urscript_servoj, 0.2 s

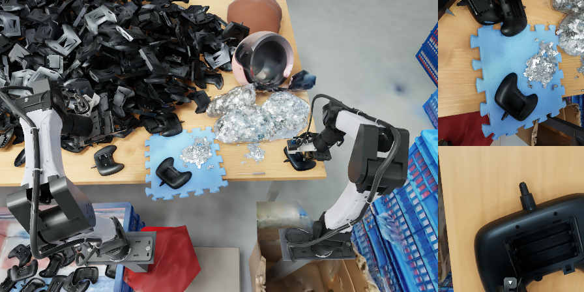R joints -9 101 63 -52 -12 -101, 301 -325 46, 4 21 -98, 100 2 5, 8. L joints 22 79 79 -75 35 10, 285 319 239, 40 -46 -79, 0 -86 50, 84. Camera -192 21 886, 55 -2 -84, -2 -100 1
servoj([-0.1630, 1.7558, 1.0975, -0.9145, -0.2028, -1.7571]) # right
rq_move(233) # right
servoj([0.3758, 1.3788, 1.3731, -1.3139, 0.6176, 0.1829]) # left
rq_move(21) # left

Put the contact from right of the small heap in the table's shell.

servoj([-0.1776, 1.7344, 1.0952, -0.9213, -0.1967, -1.7897]) # right
rq_move(255) # right
rq_move(22) # left
